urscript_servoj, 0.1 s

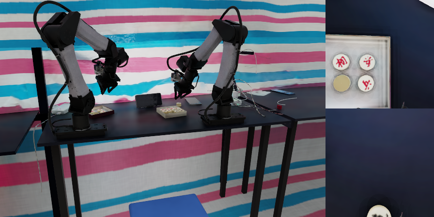R joints 22 81 35 -12 0 0, 297 -189 54, 50 20 -84, 38 -93 0, 34. L joints -40 72 46 -46 -28 -66, 245 206 117, 52 18 -83, 47 -87 11, 31. Camera -940 205 377, 93 -23 -29, -24 -97 0
servoj([0.3765, 1.4059, 0.6083, -0.2119, 0.0032, -0.0001]) # right
rq_move(161) # right
servoj([-0.7036, 1.2534, 0.7957, -0.7957, -0.4834, -1.1432]) # left
rq_move(168) # left

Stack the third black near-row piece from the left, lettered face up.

servoj([0.4385, 1.2785, 0.6555, -0.3533, 0.0112, 0.0106]) # right
rq_move(165) # right
rq_move(170) # left
